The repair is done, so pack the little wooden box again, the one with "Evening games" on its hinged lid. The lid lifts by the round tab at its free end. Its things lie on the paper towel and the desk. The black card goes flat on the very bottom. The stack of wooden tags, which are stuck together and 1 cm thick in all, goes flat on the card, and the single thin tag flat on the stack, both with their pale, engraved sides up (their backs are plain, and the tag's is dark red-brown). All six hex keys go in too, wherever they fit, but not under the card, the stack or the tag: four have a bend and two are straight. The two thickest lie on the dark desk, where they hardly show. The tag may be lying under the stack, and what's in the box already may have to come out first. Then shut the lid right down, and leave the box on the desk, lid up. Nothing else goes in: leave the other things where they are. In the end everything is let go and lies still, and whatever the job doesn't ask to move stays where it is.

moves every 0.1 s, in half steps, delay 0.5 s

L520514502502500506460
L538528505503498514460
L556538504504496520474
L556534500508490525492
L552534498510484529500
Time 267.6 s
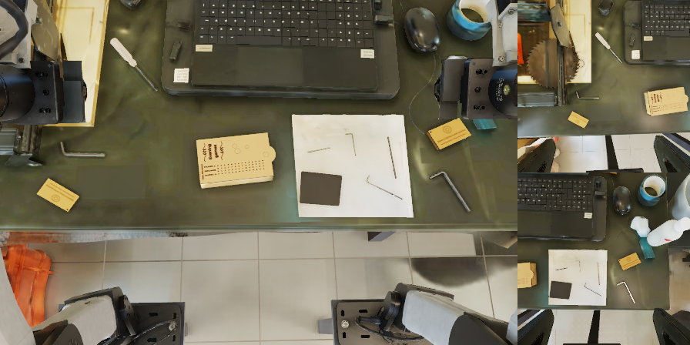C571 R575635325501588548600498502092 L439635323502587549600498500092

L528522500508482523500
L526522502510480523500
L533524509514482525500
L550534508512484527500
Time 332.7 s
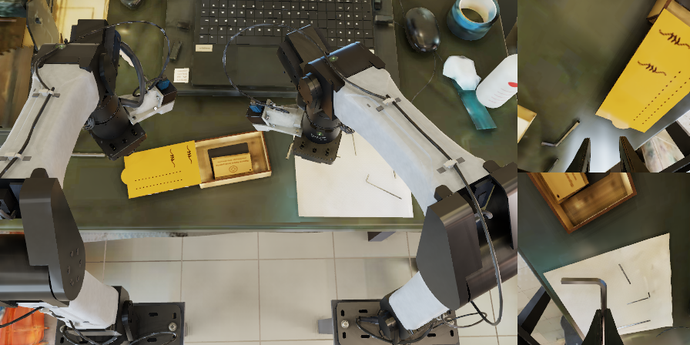C571 R528687325502600502527498596004 L449692326501600498561498421028

R403504511498470500497 L438486519506544502500
R409506509498470500497 L441486518504542502500
R423520506498472500497 L446498518504542502500
R442528504498474500497 L455510517504538502500
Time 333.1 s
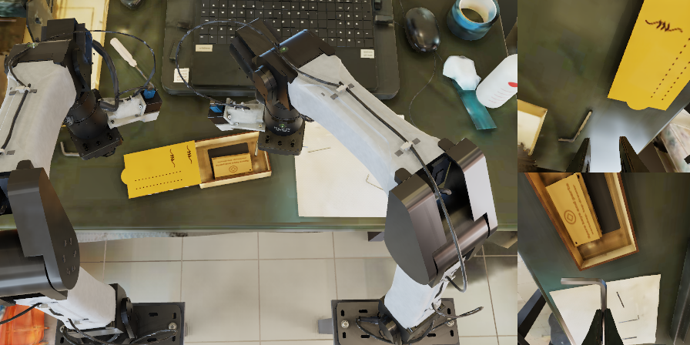C571 R514686327502600501514498599004 L441692326501600497544497410028

R452532502496478500497 L463516515504534500500
R458530503498480500497 L467514512504528500500
R464520501498486502497 L475508506502520500500
R470518500500488502497 L482510503502514500500
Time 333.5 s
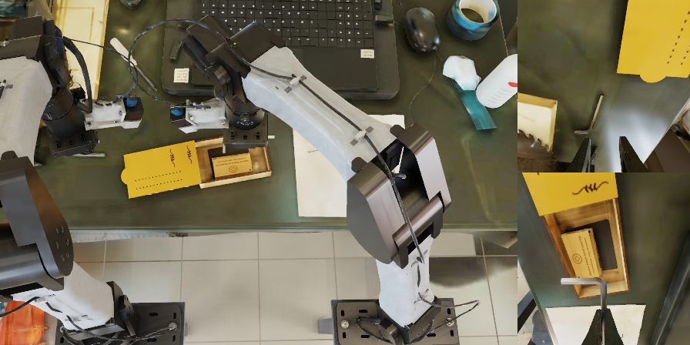C571 R500687330501600502499498600004 L433693327501600497526497403028

R472516502500490502497 L486514503502510500500
R474520500500490502497 L488518499500508500500
R476524498498490502497 L488520495498508500500
R476526496498490500497 L486520495498506500500
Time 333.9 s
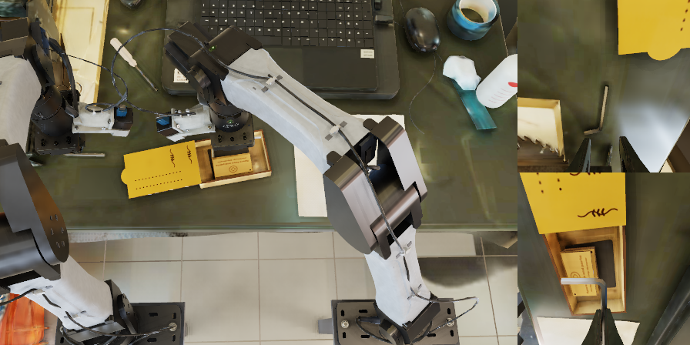C571 R496691330503600500489500599004 L428696329500600497510497401028

R481530493496490500497 L486520495498506500500
R483530493496492498497 L488514495
R487526489494494498497 L490508495
R489524487494496498497 L490504497
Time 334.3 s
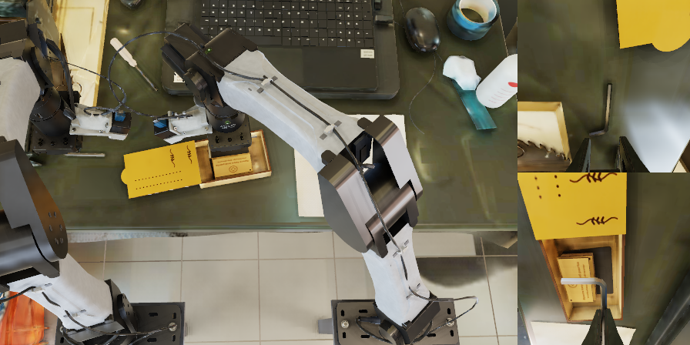C571 R494692331502600501486499599004 L427698330500600499503499400028

R489522487494496498497 L490504497
R489522487494496498497 L490504497
R489522487494496498497 L490502495
R489522487494496498497 L490502495
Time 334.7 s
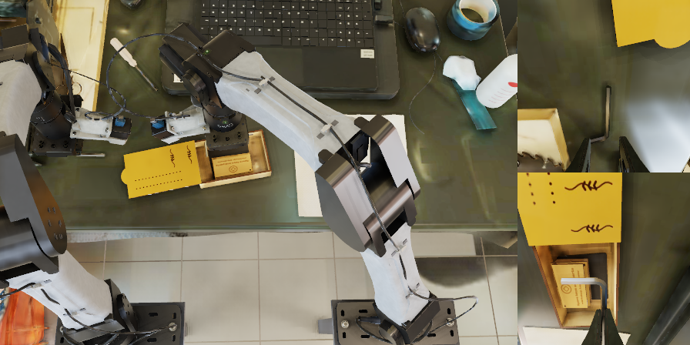C571 R493694332500600503483497599004 L426700330500600498500498400028

R489522487494496498497 L490502495
R489518489494496498497 L490502495
R492510493 L490502495
R494502498 L492502497
R496496500 L494502500
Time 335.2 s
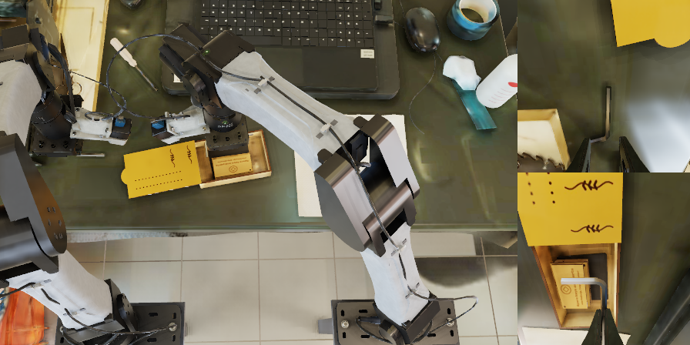C571 R493694332501600502483498599004 L426700330500600498499498400028

R496496500
R496494500
R496496500
R496496500
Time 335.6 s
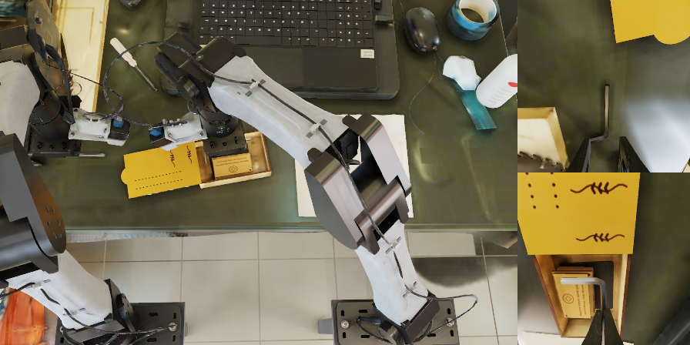C571 R492697330503600500481500598004 L426700329500600498500498400028

R496496500
R496496500
R496496500
R496494500
R496496500
R496496502
R496496502
R498496502
R498496502
R498496502
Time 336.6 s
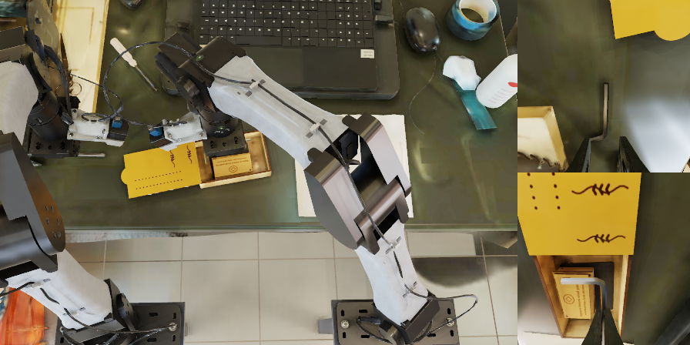C571 R492697330502600500481501598004 L425701329500600497500497400028

R498506504 L502520496502504500500
R497518508502496502497 L505542492502506500500
R497526508 L507548484496506498500
R504534500 L507540483494504498500
R508534497 L505528488494502498500
R508530497 L507520486494502498500
R506522496 L505518488494500498500
R506518498 L505516488494500498500
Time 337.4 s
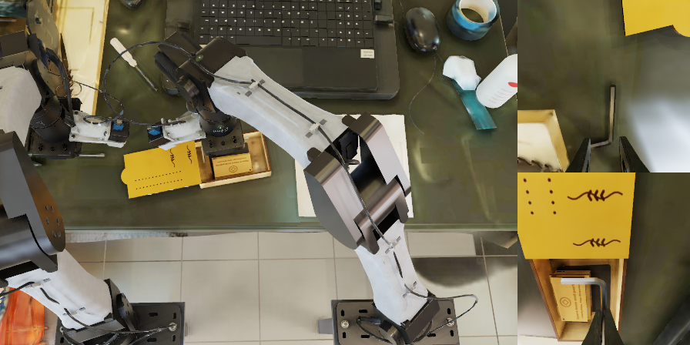C571 R490698331501600501480499598004 L425704330499600500499500400028

R506516498 L507522486492500497500
R506514496 L507526484490500497500
R508512497496502498514 L507526484490500497473
R506510496498502498508 L507526484490500497473
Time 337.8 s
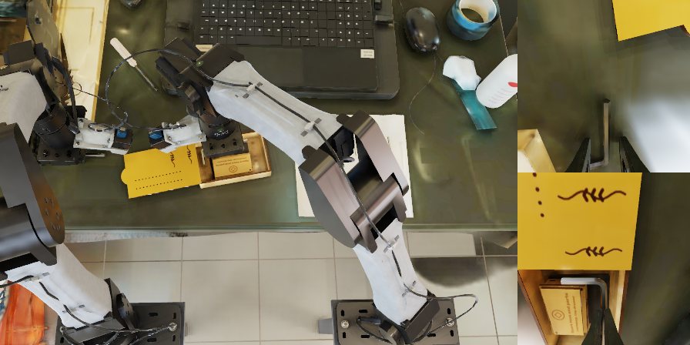C571 R490701331501600501479499598004 L425708329500600498497498400028

R506510498 L508526479488500497492
R506510498 L508526477488500497500
R506510498 L508526477488500497500
R506510498 L508526477486500497500
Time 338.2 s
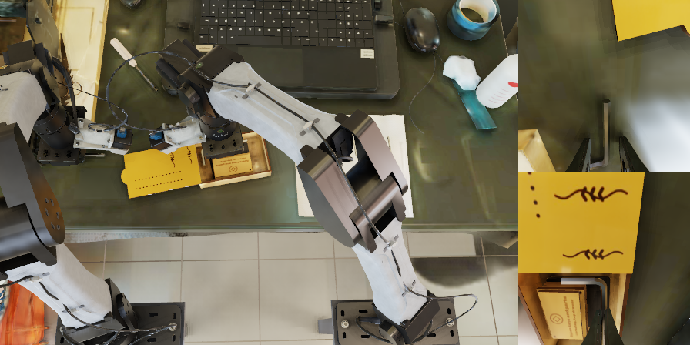C571 R490702331501600501479499598006 L425708329500600499497499400018

R506510498 L508526475486500497497
R504488500502502502500 L505508482492500499497
R502466502506502504500 L503492488498500500497
R500448504508502507500 L503478492502500502497
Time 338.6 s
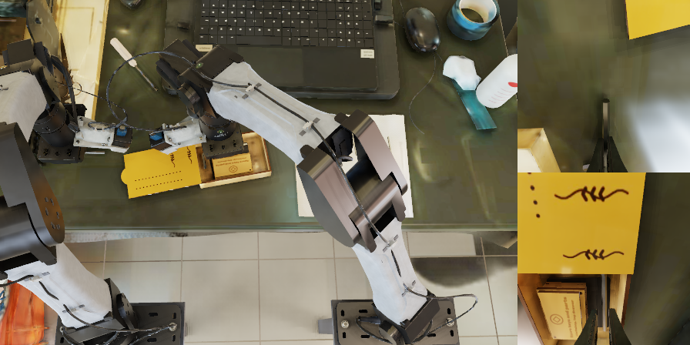C571 R490702331501600501479499598012 L425708330500600500497500400005

R498430506511502511500 L502464494506500502497
R511418509511510511500 L500452496508500503497
R528410506509518511500 L500440502512500505497
R552416504507530509513 L502436504512500503497
R574426506505544508513 L501432508510500503497
R564446503504538506507 L501440512510500503497
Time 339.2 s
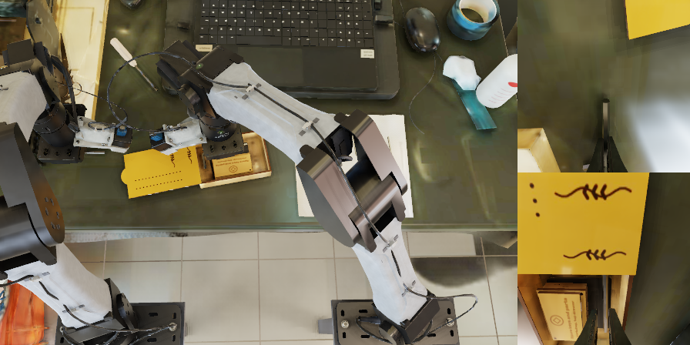C571 R491703331501600501479499598012 L425708330500600500497500400005

R564460499502542504500 L519432515512498503497
R571470493500546504500 L539424511512498503497
R583472494500554504500 L561422511512494503497
R588468499502560504500 L577426514512492503497
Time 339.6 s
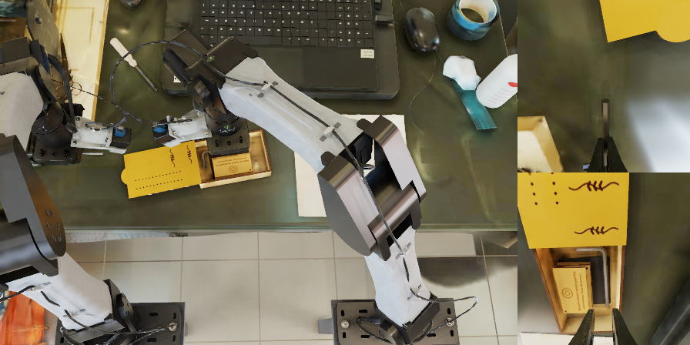C571 R494694331498600504485496599021 L426703328500600500497500400005

R582468502504558506500 L586442508510490503497
R578472502506556506500 L588456505510486501497
R554474502506542504500 L566464505510486501497
R554474500506542504500 L566468497506484500497
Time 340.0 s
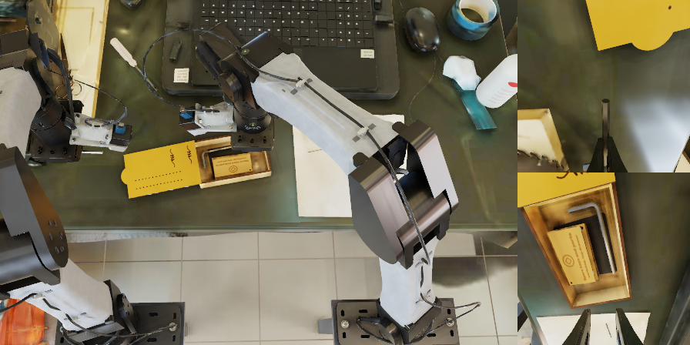C571 R506692330500600501505499600025 L429697327500600499497499400005

R560474501506544504500 L575474492504484500497
R556474502506540504500 L567474495506488500497
R558474504506542502500 L569474495506486498497
R560476501506544502500 L575474492504486498497
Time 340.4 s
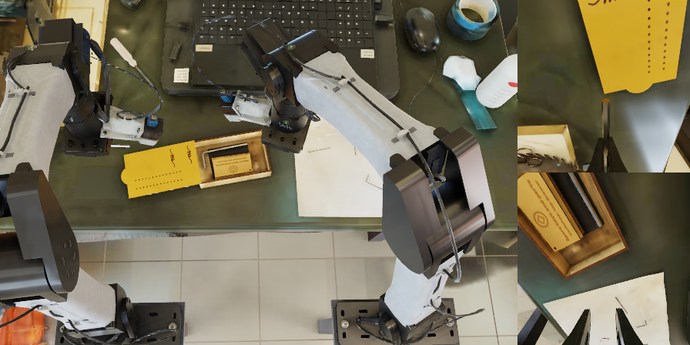C571 R520692330501600500532500595025 L442692327499600500498500400005

R552478500506538502500 L567474493504488498497
R558476500506540502500 L571474495506486498497
R562478499506544500500 L578472498506484496497
R556478498506538500500 L570472499506488496497
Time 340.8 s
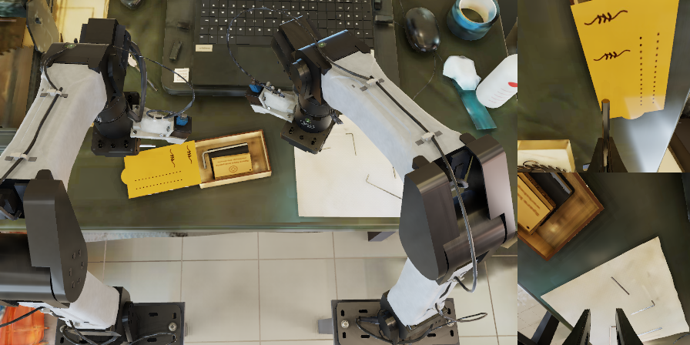C571 R528691329501600498549501587025 L452692327498600499501499400005

R558478498506540500500 L572476499504486496497
R564478499506544500500 L580480498502486496497
R556480498506538500500 L572484497502488496497
R560480497506540500500 L577486496502486496497
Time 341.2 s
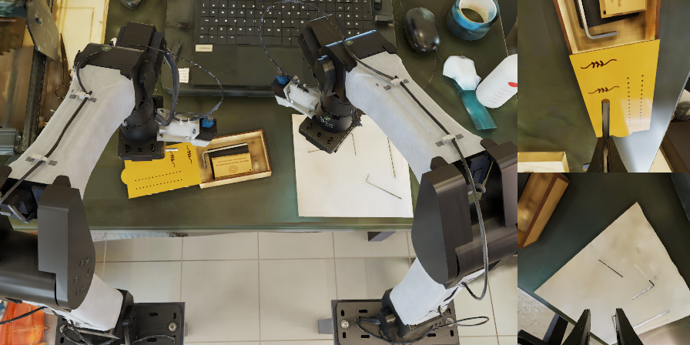C571 R537691329501600497565501576025 L463691325498600498504498400005

R565480495506542498500 L583486494500484496497
R556478496508538499500 L573484495502488496497
R560480497508542499500 L567498495500488496497
R566480497508544499500 L563506495502486496497
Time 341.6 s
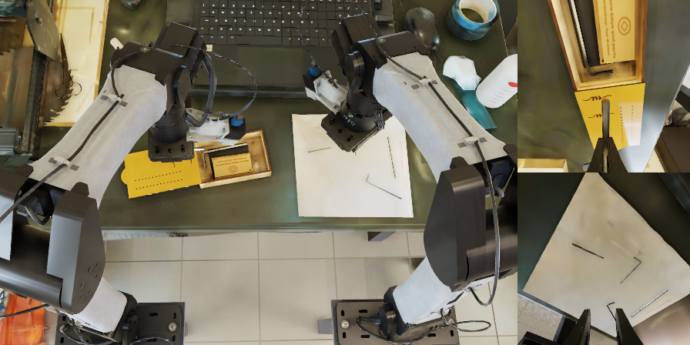C571 R547691329501600496578502562025 L474690324498600499507499400005

R556480498508538499500 L554506496500490496497
R544494499508534499500 L544508497502490496497
R534506501508530499500 L538506503504492494497
R534512499506530498500 L536508501504494494497
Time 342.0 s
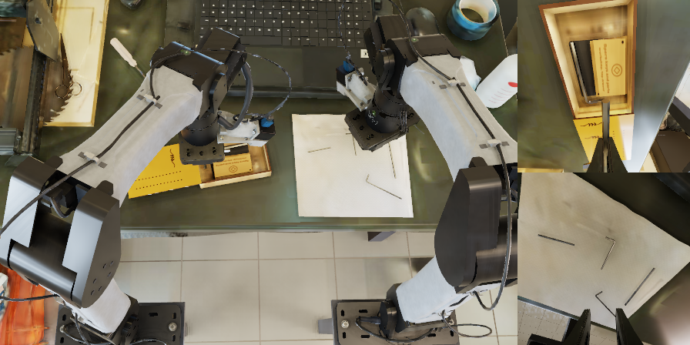C571 R556691328501600495588502547025 L484690323497600499511499401005

R530510496506528498500 L532510496500494496497
R522510498506524498500 L525512494
R516508497504520498500 L521512492
R512506499504516498500 L519510491
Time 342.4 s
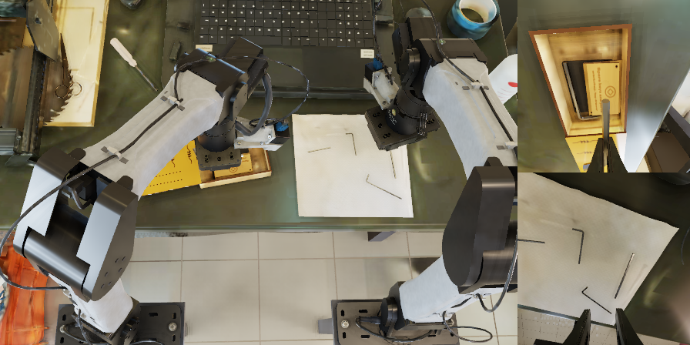C571 R563692328500600496595501531025 L490693322497600498514498401005

R512506499504516498500 L517510489
R512508499502514498500 L513514487
R514510497502514498500 L511516485
R512506499502512498500 L511514485
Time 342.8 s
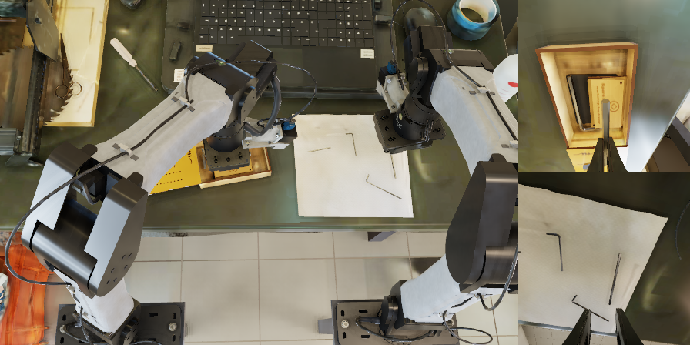C571 R567696328500600497598501520025 L493695323497600499517499401005

R510504497500510498500 L511510485
R510500499500510498500 L511506485
R510500499500508498500 L509504485
R510500499502508498500 L509504485
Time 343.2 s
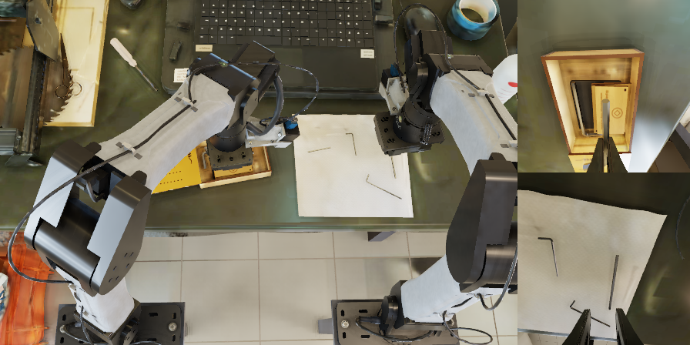C571 R567698328500600498599500516025 L494696324498600500517501401005

R510498499502506498500 L509502489
R510498499500508498500 L507502490
R508496499502506498500 L507502490
R508496499502506498500 L507502490
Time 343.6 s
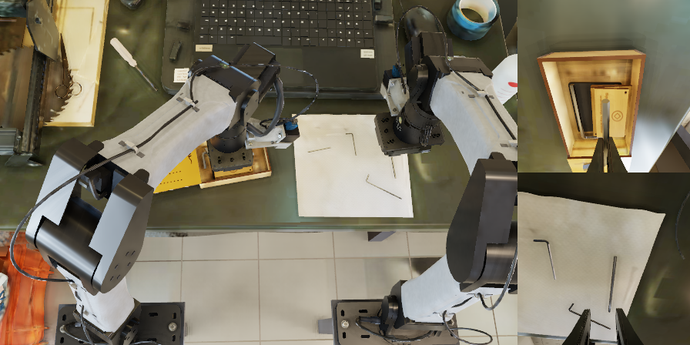C571 R568699328500600498599500514025 L494697323498600500517500402005

R508496499502506498500 L507502490
R508496499502506498500 L507502490
R510496501502506498500 L507500492
R508496501502506498500 L506500494
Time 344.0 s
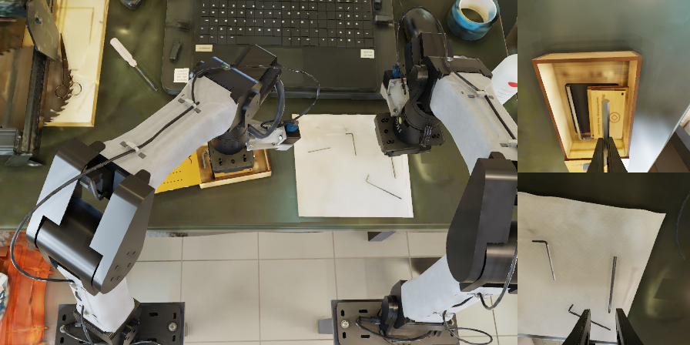C571 R568699328500600498599500514025 L494698323498600499517500402005

R506494500 L504500494
R506494502 L504500496
R506494500 L504500496
R506494500 L504500496
R504494500 L504500496
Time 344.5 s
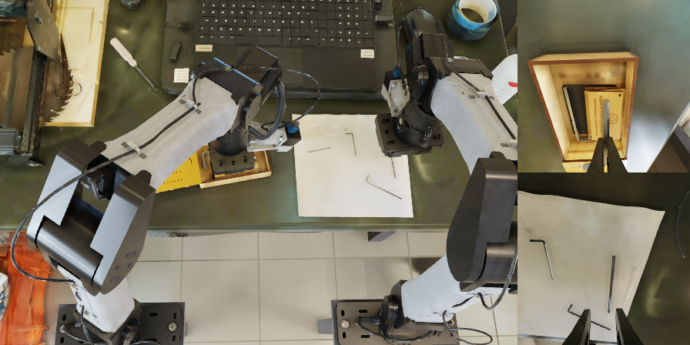C571 R568699328500600498599500513025 L495698322498600499517499402005

R504494500 L504500496
R504494500 L504500496
R504494500 L502500496
R504494500
R504494502
R504494502
R504494502
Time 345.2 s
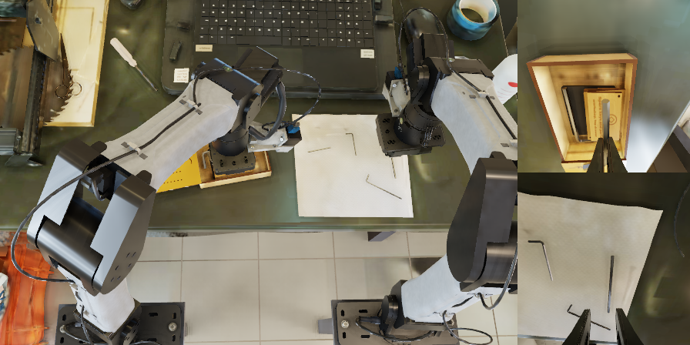C571 R568699328500600498599500512025 L495698322498600499517499402005

R504494502
R502494502
R502494502
R506516504 L508504499
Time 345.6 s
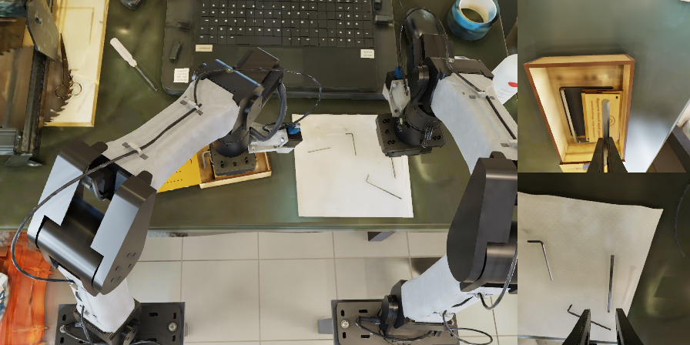C571 R568700327500600498599500511025 L495698322499600498517499402005

R508538505502504500500 L516508499
R506542498 L514514497
R503540492494502500500 L508520499
R501538490490500501500 L500520500
R501536490488500501500 L498520498
R501532490488500501500 L498518498
R499530490490500501500 L498516498
R499526490490500501500 L498512498
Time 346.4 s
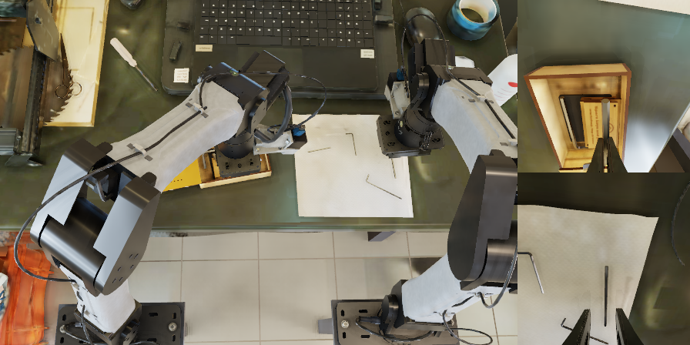C571 R569703329500600502600500510025 L497699321500600500517500401005

R499526488490500501500 L498508498
R499524488490500501476 L498506500498498502514
R499524488490500501476 L498506500498498502508
R497524488490500501493 L498506500
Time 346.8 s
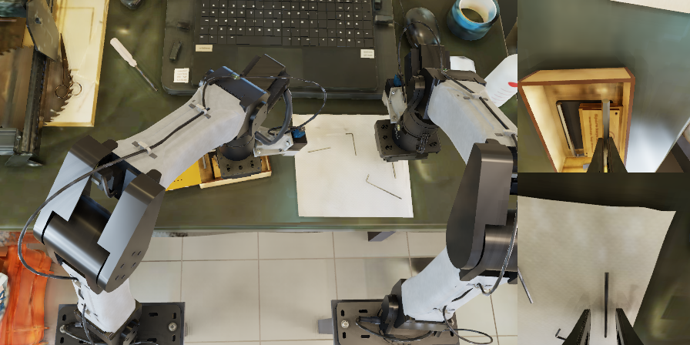C571 R569707328500600498600500509025 L498701321499600499517500402005

R497524488490500501500
R497524488490500501500
R497524488490500501500
R497524486490500501499
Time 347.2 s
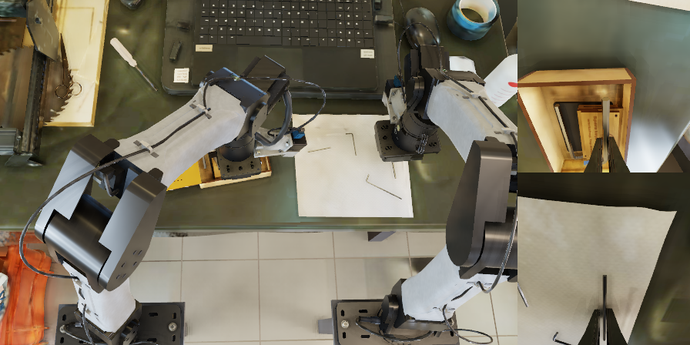C571 R570708328500600498600500509005 L497702321499600499518499402011

R498502494496498500499 L502482504504500496500
R498478500504498500499 L504462506511500493500
R500462504510498499499 L505444508513500491500
R499446510514498499499 L505428510517500489500
R497428510514494499499 L487426507515492489500
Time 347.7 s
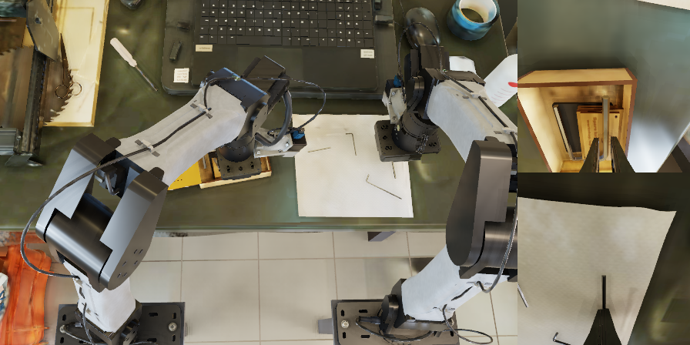C571 R570708328500600498600500509002 L497702321499600499518499402012

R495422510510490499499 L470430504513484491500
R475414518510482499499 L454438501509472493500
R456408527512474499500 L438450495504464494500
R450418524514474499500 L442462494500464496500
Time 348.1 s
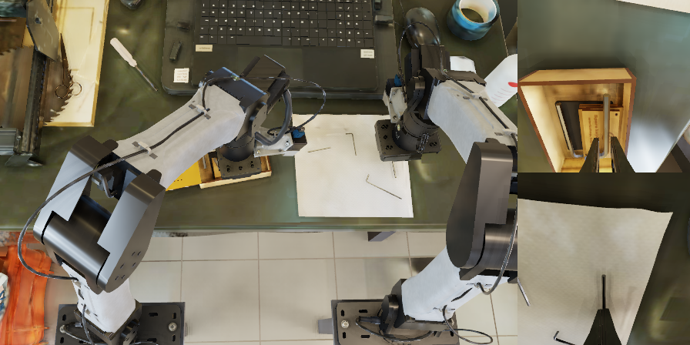C571 R570706328500600499600500509002 L498700322500600500518500402012

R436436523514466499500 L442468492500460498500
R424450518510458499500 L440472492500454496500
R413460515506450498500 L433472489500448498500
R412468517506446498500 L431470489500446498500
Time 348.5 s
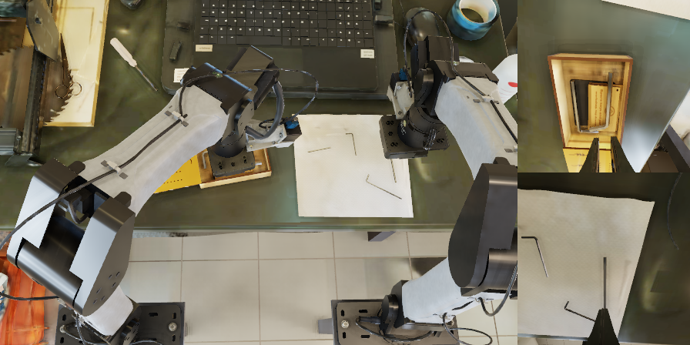C571 R568698326500600498599500511000 L494692321503600505525504403012

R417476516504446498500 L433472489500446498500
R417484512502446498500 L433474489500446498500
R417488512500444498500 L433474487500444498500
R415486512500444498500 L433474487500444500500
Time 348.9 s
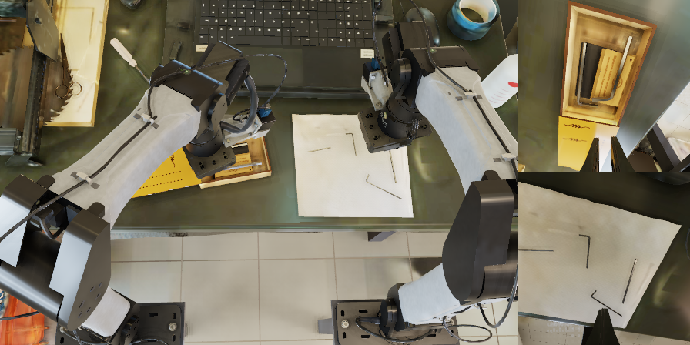C571 R558691328500600501596499527000 L485690320502600503545502411012

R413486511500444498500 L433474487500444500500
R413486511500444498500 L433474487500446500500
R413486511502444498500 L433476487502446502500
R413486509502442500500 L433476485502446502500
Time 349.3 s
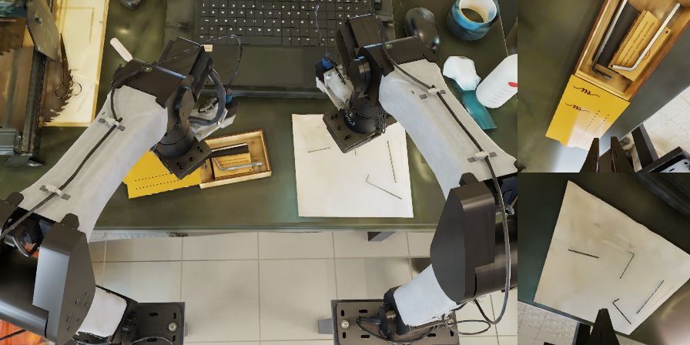C571 R544689329500600502586499551000 L474688318501600501568500426012

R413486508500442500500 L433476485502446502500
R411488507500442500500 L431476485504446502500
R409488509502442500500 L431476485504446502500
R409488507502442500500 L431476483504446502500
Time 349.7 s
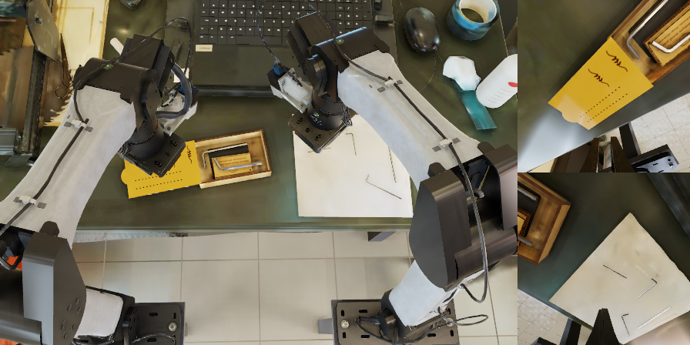C571 R530688330501600500569500572000 L463686317500600499586499449012

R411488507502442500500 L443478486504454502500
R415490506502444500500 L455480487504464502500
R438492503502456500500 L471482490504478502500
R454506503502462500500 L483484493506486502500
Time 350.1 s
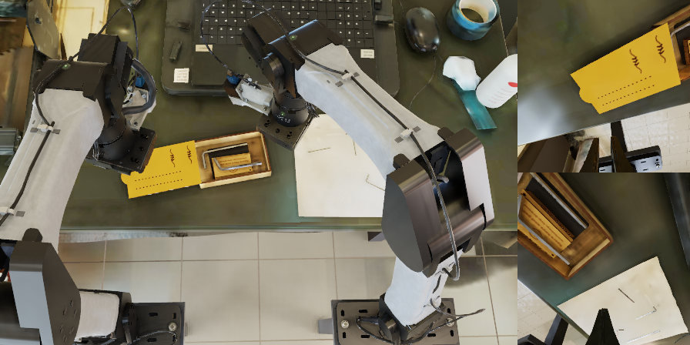C571 R517688331501600499547500588000 L453684315501600498597499475012

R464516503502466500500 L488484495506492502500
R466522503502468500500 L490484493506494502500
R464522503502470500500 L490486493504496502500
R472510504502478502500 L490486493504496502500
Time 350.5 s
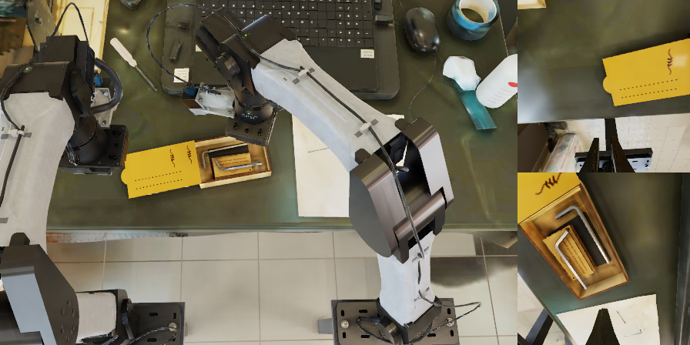C571 R503688331501600499524500597000 L445683313501600497600499497012

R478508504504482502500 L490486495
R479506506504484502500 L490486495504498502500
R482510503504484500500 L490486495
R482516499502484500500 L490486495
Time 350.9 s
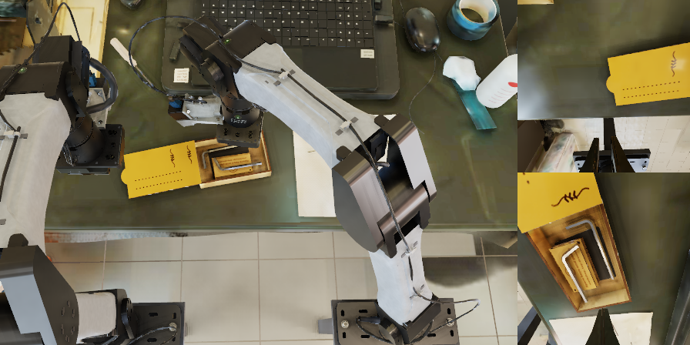C571 R500691331502600498510501599000 L444683313501600497600499500012

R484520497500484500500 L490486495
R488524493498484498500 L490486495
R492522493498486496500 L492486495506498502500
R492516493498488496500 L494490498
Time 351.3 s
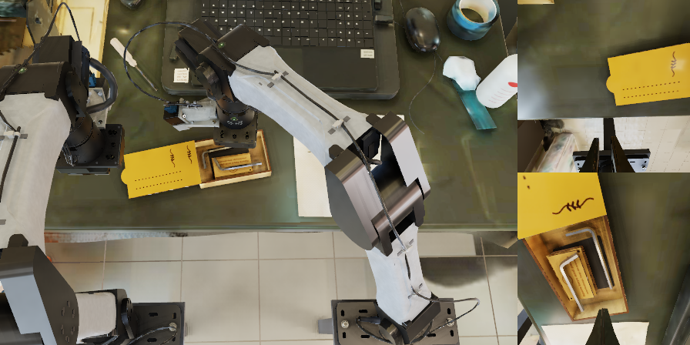C571 R498693332501600499505501600000 L444683313501600497600499500012

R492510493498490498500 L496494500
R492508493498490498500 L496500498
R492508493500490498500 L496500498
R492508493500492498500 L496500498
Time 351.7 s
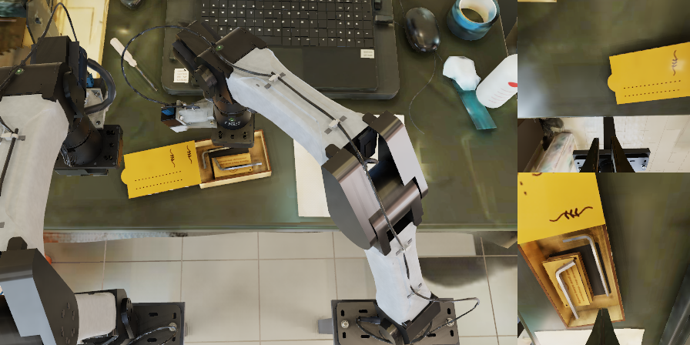C571 R496695333500600501501499600000 L444682313501600498600499501012

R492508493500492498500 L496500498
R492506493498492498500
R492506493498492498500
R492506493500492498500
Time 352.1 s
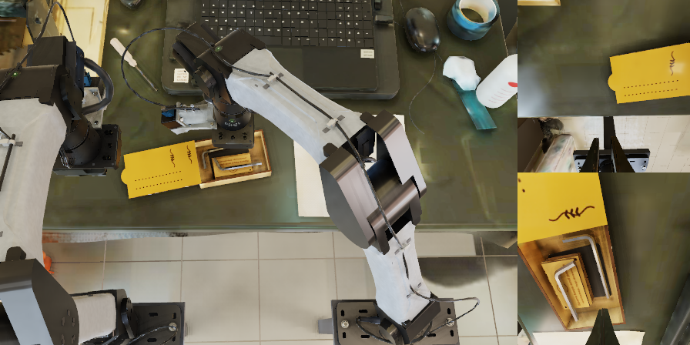C571 R496696333501600500500500600000 L444681313501600500600499502012

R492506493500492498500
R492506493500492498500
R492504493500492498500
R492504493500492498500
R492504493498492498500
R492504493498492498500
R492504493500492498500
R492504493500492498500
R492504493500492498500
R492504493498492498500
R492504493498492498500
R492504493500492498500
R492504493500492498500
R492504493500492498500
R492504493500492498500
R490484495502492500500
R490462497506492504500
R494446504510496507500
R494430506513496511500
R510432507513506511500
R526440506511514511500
